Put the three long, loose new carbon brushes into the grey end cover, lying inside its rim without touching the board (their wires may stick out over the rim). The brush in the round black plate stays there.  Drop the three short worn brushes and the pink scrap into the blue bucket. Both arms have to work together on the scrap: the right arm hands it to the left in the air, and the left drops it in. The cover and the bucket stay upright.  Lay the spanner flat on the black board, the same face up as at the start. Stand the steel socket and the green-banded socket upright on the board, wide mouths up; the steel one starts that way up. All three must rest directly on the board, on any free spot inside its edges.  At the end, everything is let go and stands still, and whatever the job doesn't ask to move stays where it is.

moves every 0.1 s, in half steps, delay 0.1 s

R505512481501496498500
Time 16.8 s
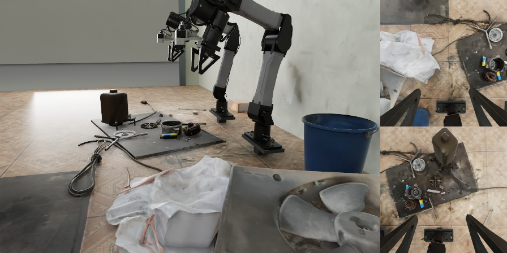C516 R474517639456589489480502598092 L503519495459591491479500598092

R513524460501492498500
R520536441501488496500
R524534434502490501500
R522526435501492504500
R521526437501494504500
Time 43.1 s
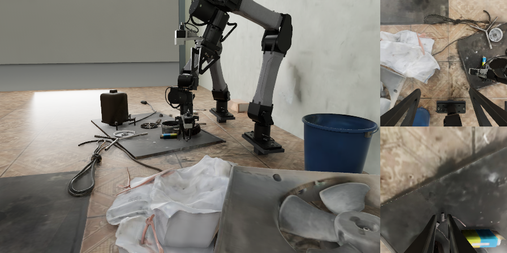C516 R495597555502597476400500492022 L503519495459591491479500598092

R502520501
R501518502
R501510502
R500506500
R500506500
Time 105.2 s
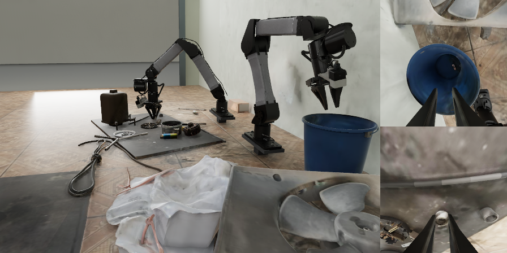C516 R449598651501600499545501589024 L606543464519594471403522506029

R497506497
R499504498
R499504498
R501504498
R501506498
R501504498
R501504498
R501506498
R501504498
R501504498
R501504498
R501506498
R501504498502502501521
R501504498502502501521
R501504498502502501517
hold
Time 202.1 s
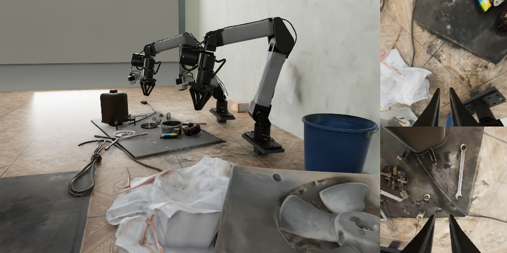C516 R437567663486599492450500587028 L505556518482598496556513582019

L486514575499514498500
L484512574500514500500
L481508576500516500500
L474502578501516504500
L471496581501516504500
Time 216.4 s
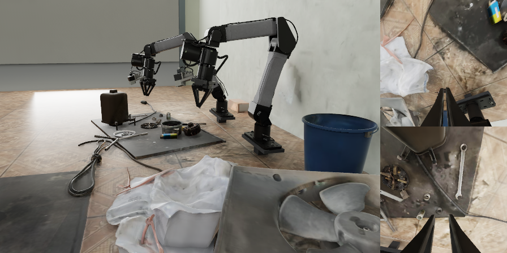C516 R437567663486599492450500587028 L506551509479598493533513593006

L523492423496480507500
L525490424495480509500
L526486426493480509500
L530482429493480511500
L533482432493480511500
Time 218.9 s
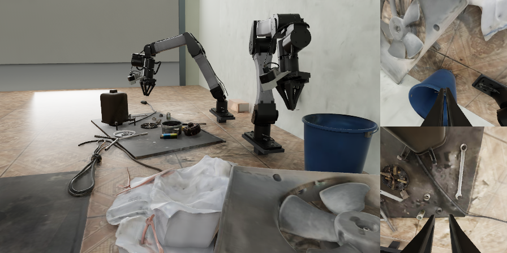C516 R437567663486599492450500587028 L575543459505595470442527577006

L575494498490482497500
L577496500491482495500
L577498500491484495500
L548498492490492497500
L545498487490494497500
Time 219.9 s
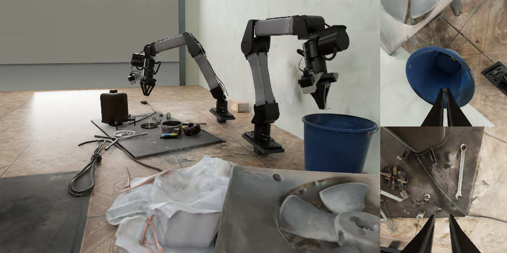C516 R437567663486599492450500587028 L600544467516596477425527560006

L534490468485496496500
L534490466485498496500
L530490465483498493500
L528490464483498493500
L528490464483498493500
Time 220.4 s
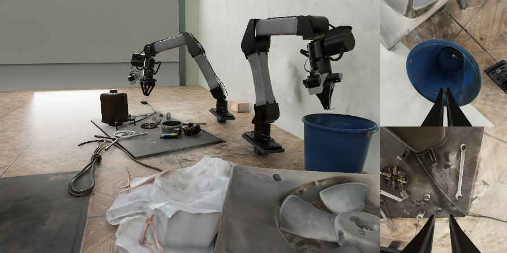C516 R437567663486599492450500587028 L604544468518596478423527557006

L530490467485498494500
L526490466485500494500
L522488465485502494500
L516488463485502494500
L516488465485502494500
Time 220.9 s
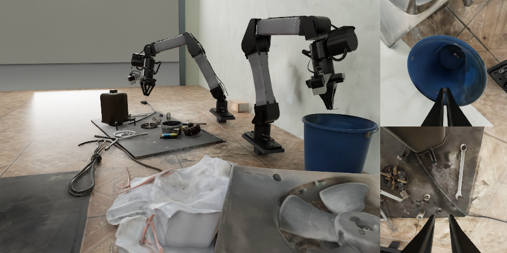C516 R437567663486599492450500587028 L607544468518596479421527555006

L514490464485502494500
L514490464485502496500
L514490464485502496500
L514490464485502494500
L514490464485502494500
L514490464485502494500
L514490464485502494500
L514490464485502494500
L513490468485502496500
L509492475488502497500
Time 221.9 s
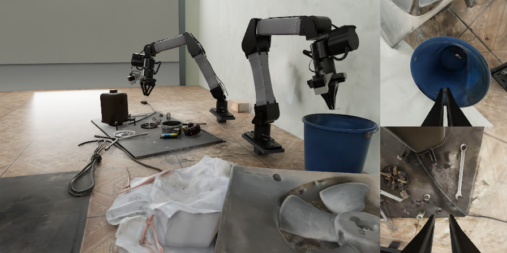C516 R437567663486599492450500587028 L608544466520595477422530555006

L505494483490502499500
L502496486494502500500
L501496488494502500500
L501496490
L501496490
L501496490
L501496490
L501496490
L500496492
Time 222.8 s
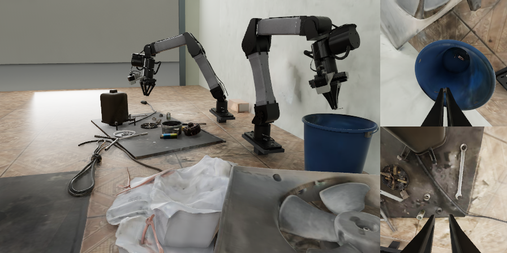C516 R437567663486599492450500587028 L608544464520594474422532554006

L502498494
hold
hold
hold
hold
L500500500500500500522
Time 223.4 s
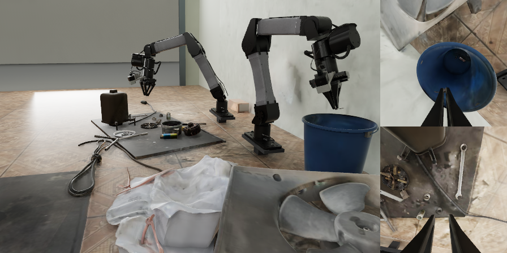C516 R437567663486599492450500587028 L608543464520594472423533554005

L500500500500500500522
L500500500500500500513
hold
hold
hold
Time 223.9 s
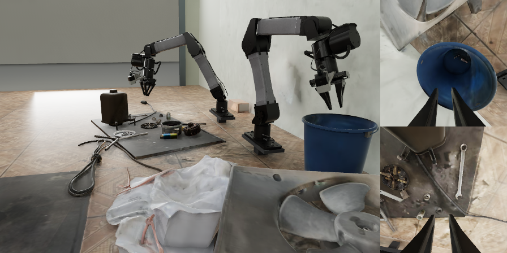C516 R437567663486599492450500587028 L608543463520594472423533554026

L500482500
L500464500
L493450511
L482450528505500504500
L472472540511500507500
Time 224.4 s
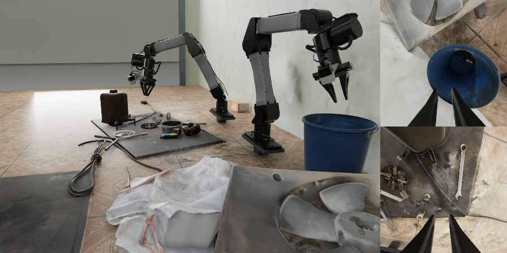C516 R437567663486599492450500587028 L610536461523591467424539552026

L472490542512500508500
L472500542512500508500
L472498540509500507500
L473492538507500504500
L475490537505500504500
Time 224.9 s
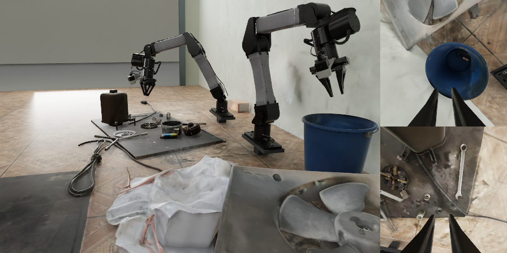C516 R437567663486599492450500587028 L608533464522593470423535553026

L479494532505500504500
L482496526505500504500
L483498522505500504500
L486498521
L486498521
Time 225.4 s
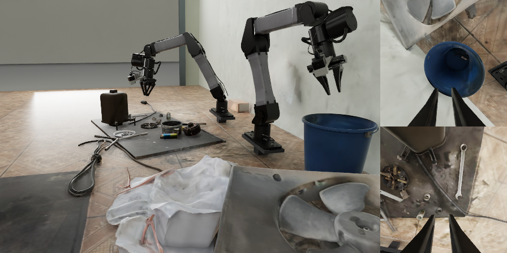C516 R437567663486599492450500587028 L607532466521593470423535554026

L486498521
L486498521
L486498521
L486498521
L489498518
L491498512
L496500507
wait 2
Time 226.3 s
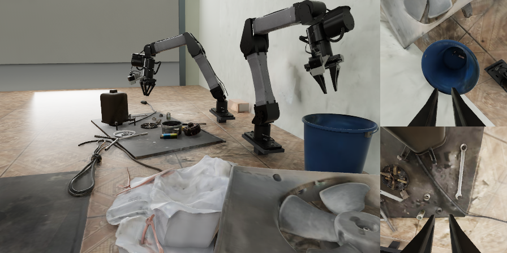C516 R437567663486599492450500587028 L605532468520594471423533554026

hold
hold
hold
hold
hold
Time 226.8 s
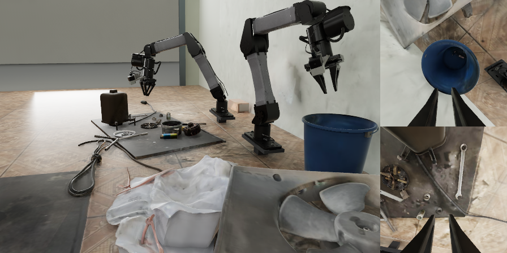C516 R437567663486599492450500587028 L605532468520594471423533554026

hold
hold
hold
hold
hold
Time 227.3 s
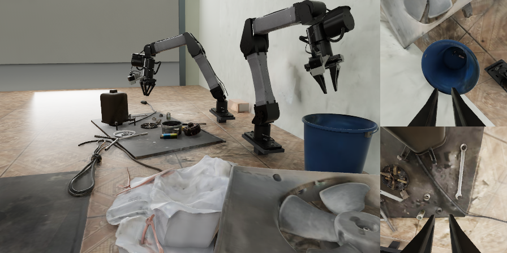C516 R437567663486599492450500587028 L605532468520594471423533554026

hold
hold
hold
hold
hold
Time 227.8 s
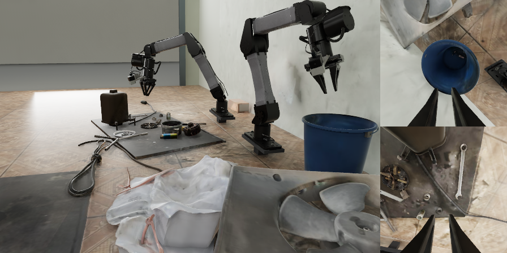C516 R437567663486599492450500587028 L605532468520594471423533554026

done
